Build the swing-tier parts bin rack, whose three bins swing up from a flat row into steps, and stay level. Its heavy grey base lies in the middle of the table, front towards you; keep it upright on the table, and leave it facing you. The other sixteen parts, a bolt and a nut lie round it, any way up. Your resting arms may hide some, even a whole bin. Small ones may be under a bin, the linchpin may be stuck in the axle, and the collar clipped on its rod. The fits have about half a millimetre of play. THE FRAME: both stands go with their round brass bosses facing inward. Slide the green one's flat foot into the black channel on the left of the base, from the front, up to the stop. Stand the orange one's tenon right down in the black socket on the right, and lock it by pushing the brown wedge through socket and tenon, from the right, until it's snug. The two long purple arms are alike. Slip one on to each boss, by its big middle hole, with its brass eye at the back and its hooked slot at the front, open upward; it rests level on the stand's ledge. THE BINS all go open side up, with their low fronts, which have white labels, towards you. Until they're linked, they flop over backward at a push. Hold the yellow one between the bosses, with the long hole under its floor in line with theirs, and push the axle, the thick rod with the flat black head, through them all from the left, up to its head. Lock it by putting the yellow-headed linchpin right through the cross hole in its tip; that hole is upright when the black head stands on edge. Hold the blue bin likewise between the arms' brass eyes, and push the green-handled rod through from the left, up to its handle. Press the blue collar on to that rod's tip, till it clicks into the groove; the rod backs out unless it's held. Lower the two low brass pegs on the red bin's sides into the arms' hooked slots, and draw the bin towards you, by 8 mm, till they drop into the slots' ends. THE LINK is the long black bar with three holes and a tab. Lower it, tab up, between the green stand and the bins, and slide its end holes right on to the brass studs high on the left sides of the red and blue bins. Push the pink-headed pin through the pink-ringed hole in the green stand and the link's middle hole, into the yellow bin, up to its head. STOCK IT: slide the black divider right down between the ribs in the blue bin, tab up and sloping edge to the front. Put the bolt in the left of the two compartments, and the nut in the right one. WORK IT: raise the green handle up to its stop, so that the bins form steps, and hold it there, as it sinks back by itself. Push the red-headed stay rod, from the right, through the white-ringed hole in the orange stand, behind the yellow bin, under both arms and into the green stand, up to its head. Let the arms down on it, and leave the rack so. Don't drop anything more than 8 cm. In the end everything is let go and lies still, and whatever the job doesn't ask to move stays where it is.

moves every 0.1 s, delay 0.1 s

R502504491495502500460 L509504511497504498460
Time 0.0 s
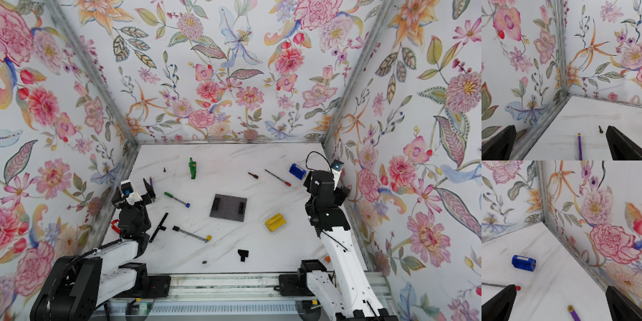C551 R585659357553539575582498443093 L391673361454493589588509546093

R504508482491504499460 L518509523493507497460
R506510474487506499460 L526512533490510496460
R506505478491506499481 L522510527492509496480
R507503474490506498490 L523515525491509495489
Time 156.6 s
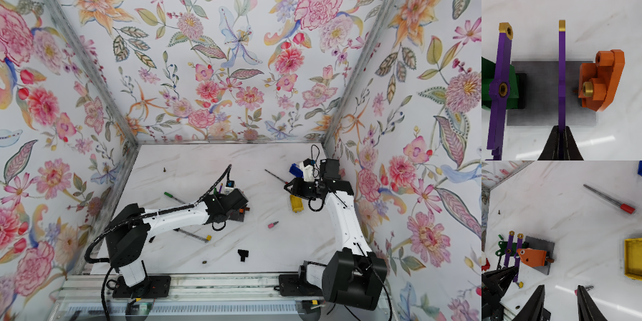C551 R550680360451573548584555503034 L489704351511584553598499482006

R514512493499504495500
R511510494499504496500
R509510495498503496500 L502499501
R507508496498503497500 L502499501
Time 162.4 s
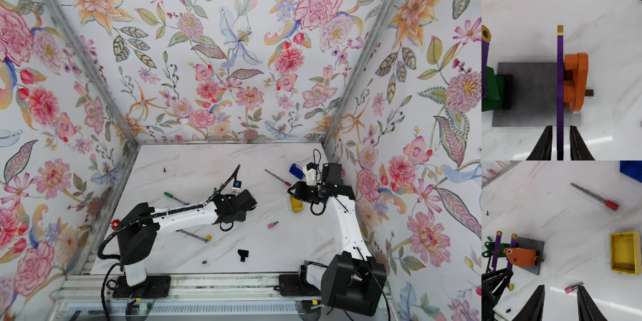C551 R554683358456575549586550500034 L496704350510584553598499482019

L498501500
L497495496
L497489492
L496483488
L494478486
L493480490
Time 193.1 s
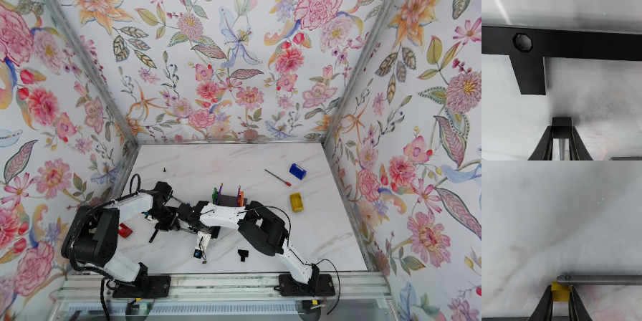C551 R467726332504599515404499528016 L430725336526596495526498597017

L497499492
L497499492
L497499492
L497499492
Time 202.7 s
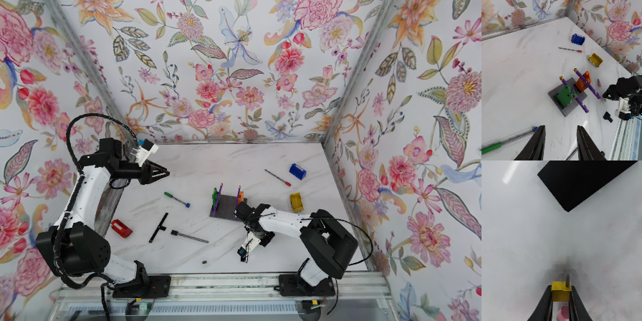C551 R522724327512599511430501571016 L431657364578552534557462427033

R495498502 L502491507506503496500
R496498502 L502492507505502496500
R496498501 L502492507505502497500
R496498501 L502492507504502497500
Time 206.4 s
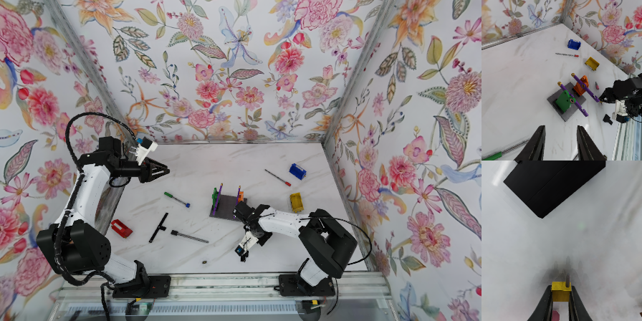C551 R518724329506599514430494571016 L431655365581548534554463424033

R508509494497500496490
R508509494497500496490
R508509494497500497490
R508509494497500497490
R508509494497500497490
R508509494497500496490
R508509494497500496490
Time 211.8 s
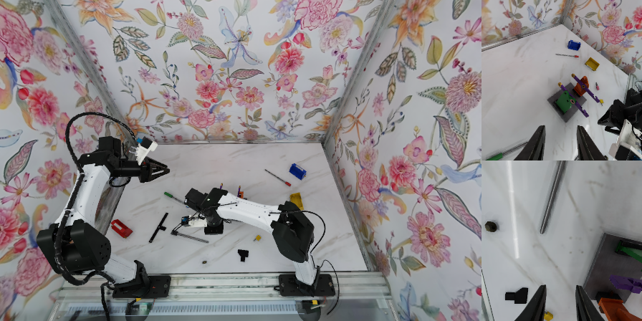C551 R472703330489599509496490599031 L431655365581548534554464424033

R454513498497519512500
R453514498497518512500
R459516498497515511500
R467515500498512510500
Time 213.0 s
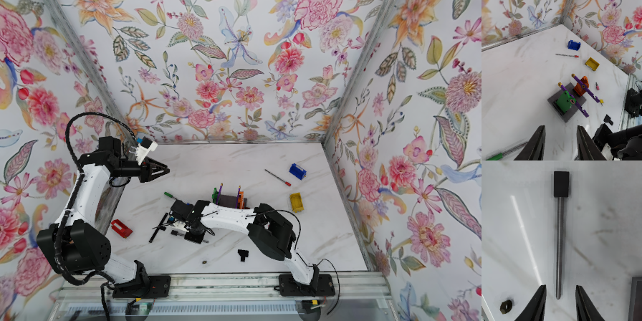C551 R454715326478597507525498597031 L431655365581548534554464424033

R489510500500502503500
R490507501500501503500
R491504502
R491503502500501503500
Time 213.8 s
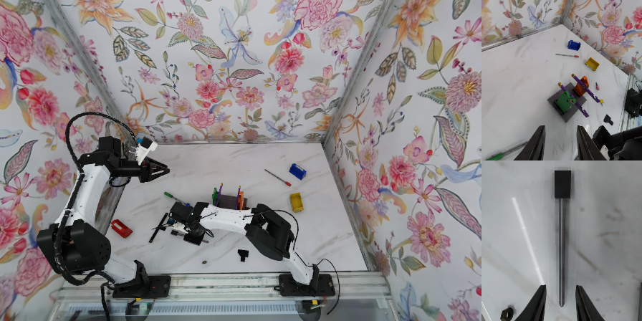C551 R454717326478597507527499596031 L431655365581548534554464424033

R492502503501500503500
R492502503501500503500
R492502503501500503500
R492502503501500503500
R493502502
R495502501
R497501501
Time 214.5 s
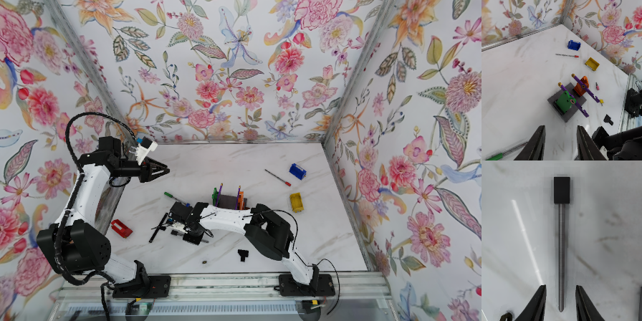C551 R452717326476597507527499596031 L431655365581548534554464424033

hold
hold
hold
hold
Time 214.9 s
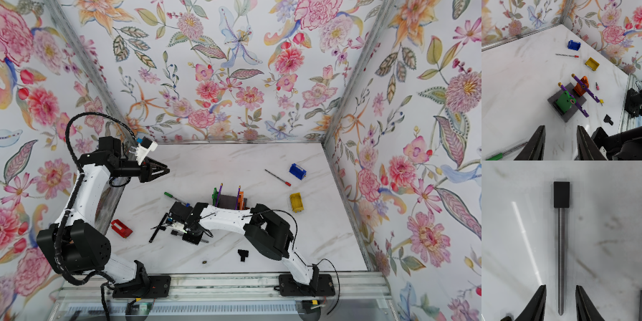C551 R451718326475596508527499596031 L431655365581548534554464424033

hold
R498507500
R496512501
R494514501
R494512501
R494508501
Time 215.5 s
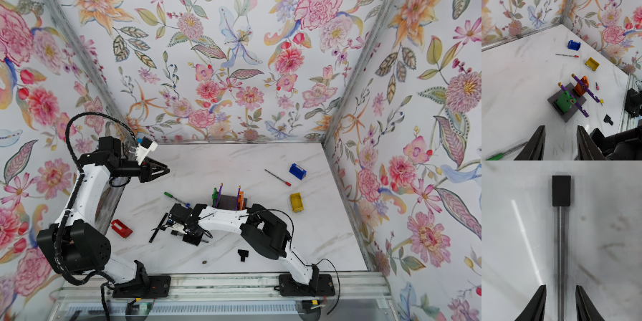C551 R451722326476597507527499596031 L431655365581548534554464424033

R494504501
R495505501
R496507500
R497509500
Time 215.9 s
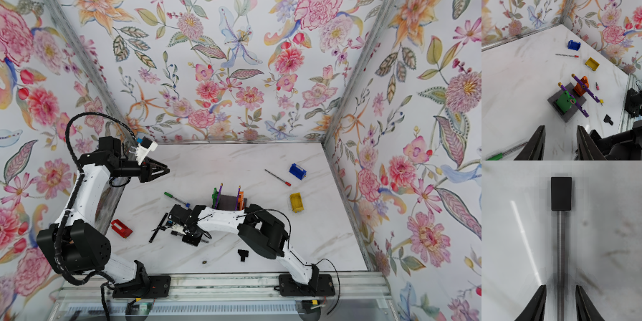C551 R450724327475597507527499596031 L431655365581548534554464424033

R498507500
R500505499
R501502499
hold
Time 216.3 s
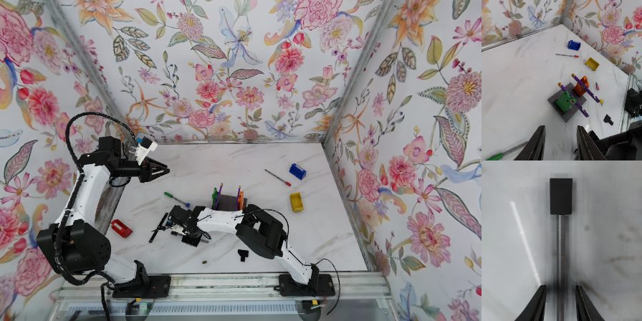C551 R449726327475596508527499596031 L431655365581548534554464424033

hold
hold
R501501499
hold
hold
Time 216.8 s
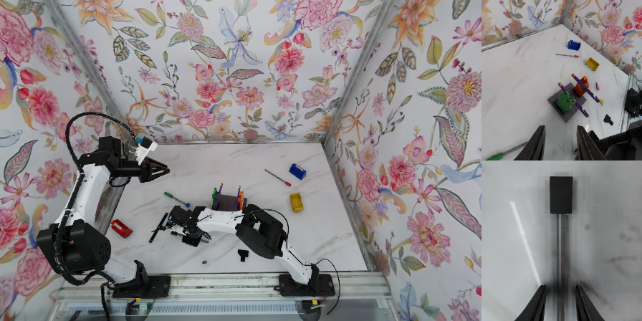C551 R449726327475597508527499596031 L431655365581548534554464424033

hold
R500500499500500500470
R500500499500500500470
R500500500500500500487
R501500500500500500494
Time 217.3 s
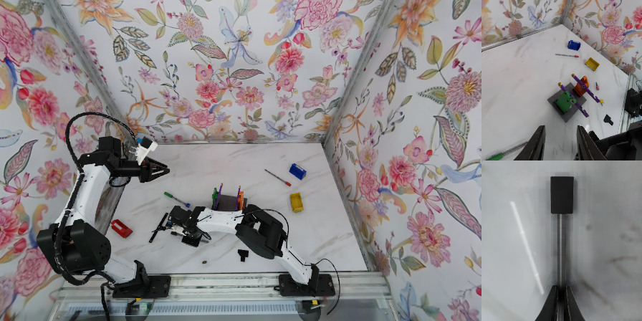C551 R449726327475597507527499596007 L431655365581548534554464424033

R501500500500500500494
R501500500500500500494
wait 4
R501487501
R501475503
R501463502
R500452503
R498456503
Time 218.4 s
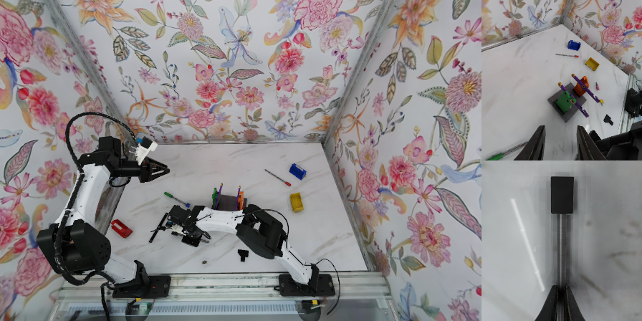C551 R450724326477597506527500596008 L431655365581548534554464424033

R498463503501500503494
R499472502501500503494
R498477502501500503494
R496477503502500504494
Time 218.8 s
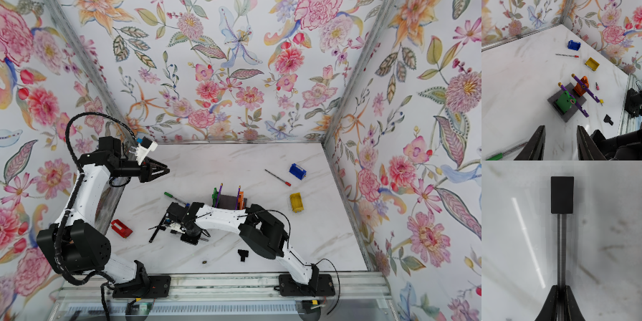C551 R450720326478597506527500596008 L431655365581548534554464424033

R496477504502500504494
R495477504502501504494
R495477504502501504494
R495477505502501505494
R495476505502500505494
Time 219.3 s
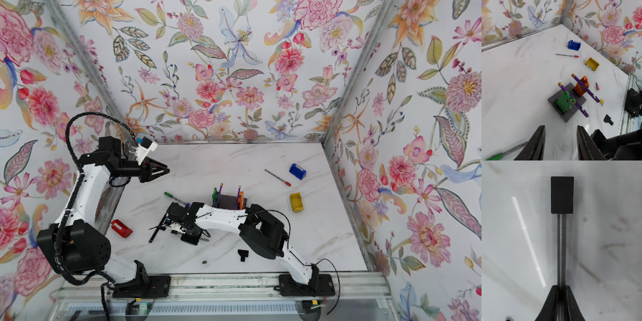C551 R451720326479598506527500596008 L431655365581548534554464424033

R495476505502500505494
R494476504502500505494
R494476504502500505494
R494476504502500505494
R495477504502500505494
R495476505502500505494
R494478504502500504494
R495482503502500504494
R496484503502500503494
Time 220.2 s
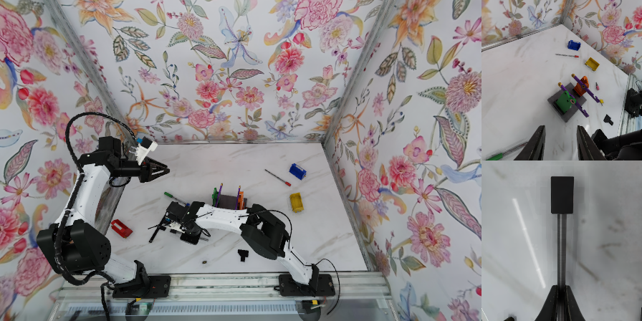C551 R450718326478597506527500596008 L431655365581548534554464424033

R497485503502500503494
R497485503502500503494
R497485504502500503494
R497485504501500503494
R497485504502500503494
R497485503502500503494
R494470501501500502494 L500481502
R493454500 L499461504
R493433500 L500445502
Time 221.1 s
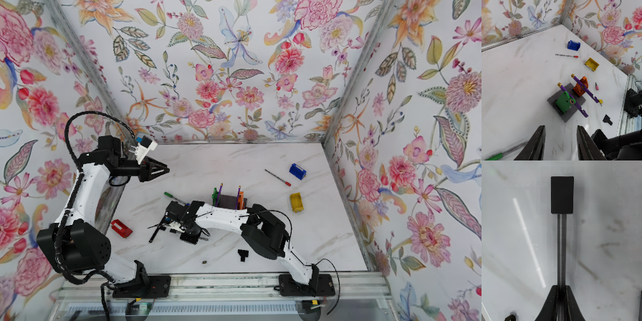C551 R449715326478597506527500596008 L431652366581548535554464423033

R499425498 L501444496
R511432499501500500494 L501480492495500499500
R520442502501499499494 L501515492492500499500
R527451505502499499494 L500541494491500498500
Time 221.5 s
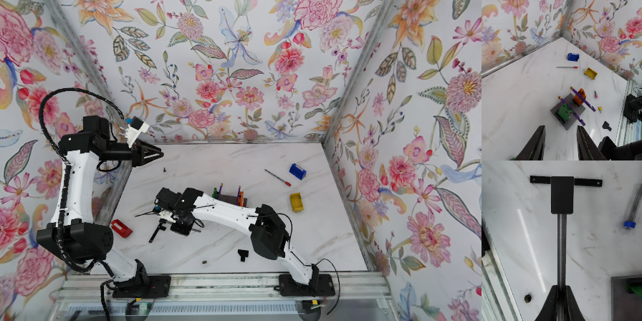C551 R446695328472596508527500596008 L431636368580546537554469422033

R521464505 L500532496496500499500
R522463512504499501494 L500523496
R523459518505499503494 L501518495507500502500
R526454522507498504494 L501524493506500502500
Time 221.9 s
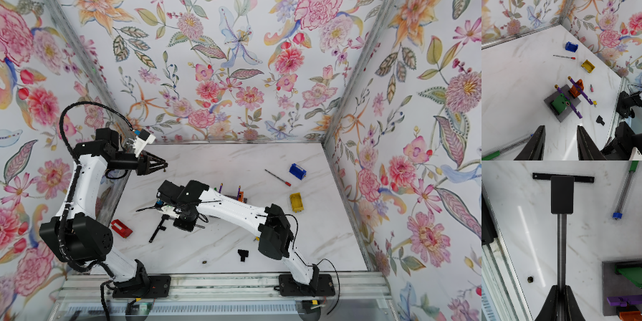C551 R451686328474596508526499596008 L431650367582548532553459426033

R521459518507498505494 L500518497506500502500
R522458516508498505494 L500509500505500502500
R524459515508497504494 L499500501506500502500
R528458519508497504494 L500497500505500501500
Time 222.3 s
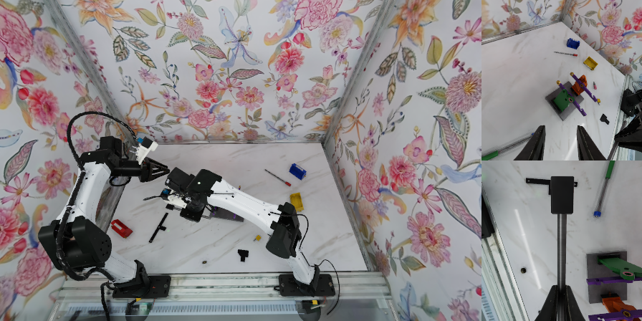C551 R457676333469594512526496596008 L431656366581548532553460425033

R523465517507498503494 L500497498503500501500
R522464521510496505494 L500498497
R521463523513492506494 L501498496
R519467522513492505494 L501498496
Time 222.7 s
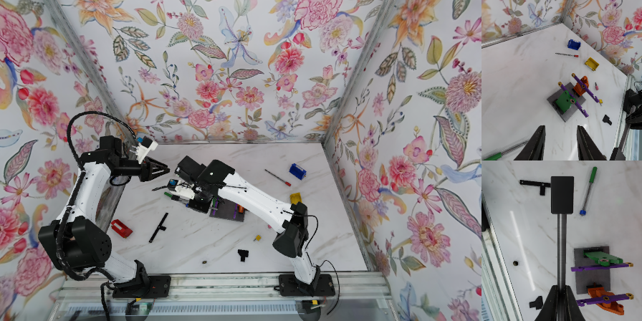C551 R463668338466593516524492597008 L431656366581548533553462425033

R511474530516488506494 L500498496
R500483534518484506494 L500498496
R494489539521481506494 L501498496
R492488542523480507494 L501498496
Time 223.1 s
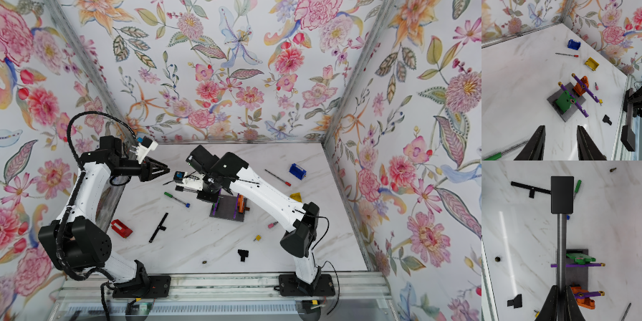C551 R467662347461589523515481597008 L431656366581548533553462425033

R492483542525479507494 L500498496
R492477542527479508494 L500498496
R494473541529479508494 L501498496
R496473540529480507494 L501498496
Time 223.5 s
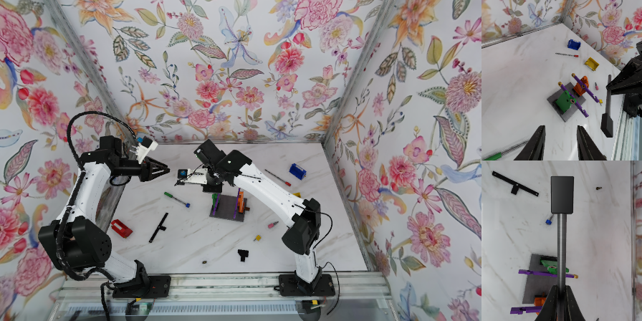C551 R466663358454583531499464593008 L431656366581548533553462425033

R497472540530481506494 L501498496
R498471540531482505494 L501498496
R500471539531483504494 L500498496
R502469538532483503494 L500498496
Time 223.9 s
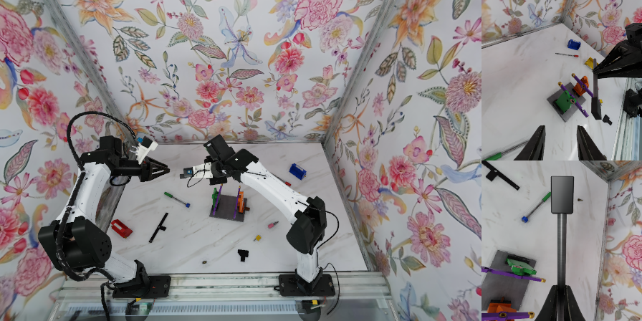C551 R467662368448576539486447584008 L431656366581548533553462425033

R504467537533484502494 L500499498
R506466535533485501494
R508465534533486500494
R509464533534487499494
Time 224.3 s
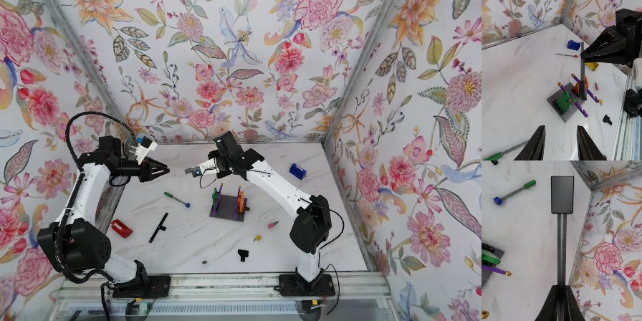C551 R469659379442565549473428563008 L431655366581548534553463424033

R511464532534488498494
R512464530534489498494
R511464529534489497494
R511463527535490496494
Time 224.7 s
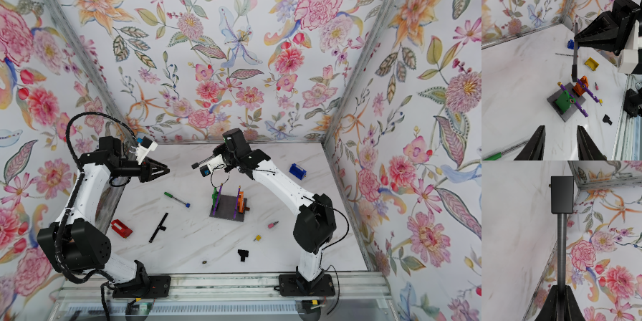C551 R473657387439556556464417544008 L431655366581548534553463424033

R493470514527490499494
R476477502519490502494
R464482494513491504494
R466487493509493504494
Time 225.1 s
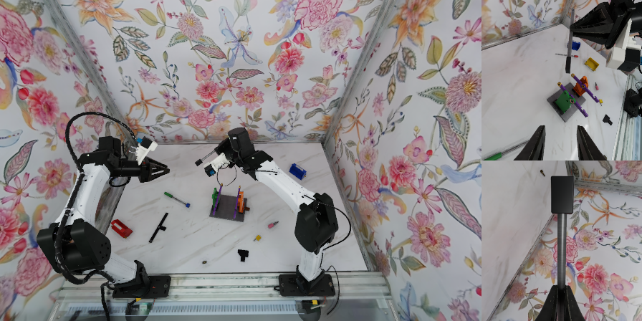C551 R473653391436545562458412521008 L431655365581548534553463424033

R469495494505494504494
R475499498503497504494
R478499499502498504494
R479496499502498504494
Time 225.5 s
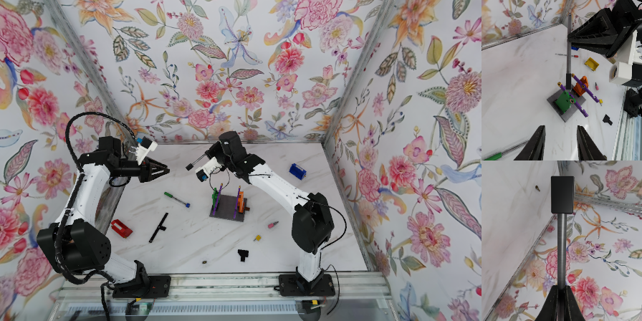C551 R464654387431544558457411516008 L431655365581548534553463424033

R482495500502499504494
R485493502502500505494
R486490504502500505494
R486489504503500505494
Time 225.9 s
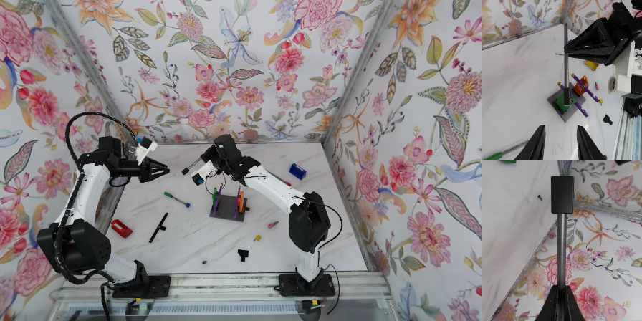C551 R460657385430545555457412517008 L431655365581548534554463424033

R486489504503500505494
R486490503503500505494
R488488504503501505494
R491487506503501505494
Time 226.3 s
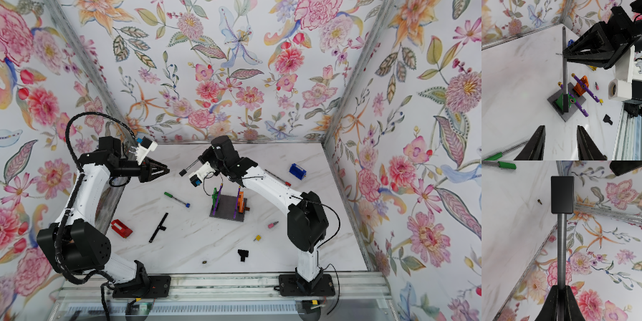C551 R458658383429545554457411518008 L431655365581548534554463424033

R493486507504501504494
R494486508504502504494
R495487508504502504494
R495488508504502504494
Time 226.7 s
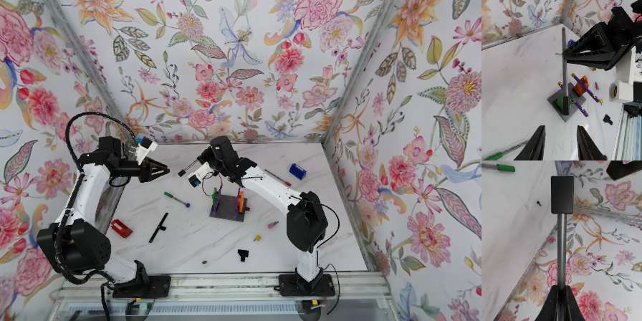C551 R457658383429545554457411518008 L431655365581548534554463424033

R495488508504502504494
R495488508504501504494
R495488508504502504494
R495488507504501504494
R495488507504501504494
R495489507504501504494
R495489507504501504494
R495489507504501504494
R495489507503501503494
R495490507503502503494
R496490506503501503494
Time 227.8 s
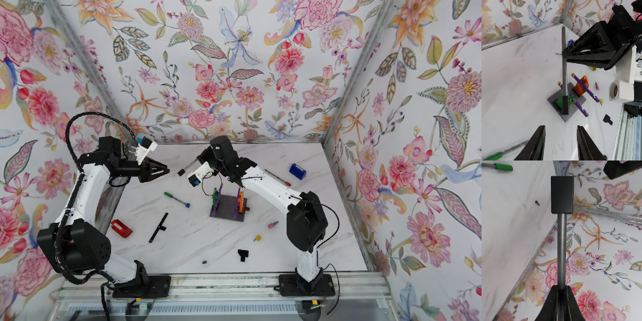C551 R456657383428544554458411517008 L431655365581548534554463424033

R497491506503501503494
R497491505503501503494
R497491505503501503494
R497492505502501502494
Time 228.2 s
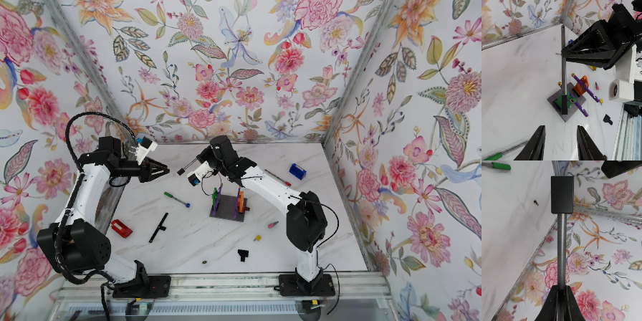C551 R456657384428543554459410517008 L431655365581548534554463424033

R497493505502501502494
R497493505502501502494
R497493505502501502494
R497493505502501502494
R497493505502501502494
R498493504502501502494
